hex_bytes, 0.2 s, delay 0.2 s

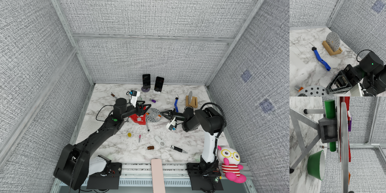R 144 767 443, -98 0 19, 0 -100 0, 4. L 24 617 423, 83 17 54, 54 -47 -70, 59. Camera 882, 2 79 62, 100 -2 0

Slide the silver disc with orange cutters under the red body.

8027FF81A800800800FFF80080080080080080064E
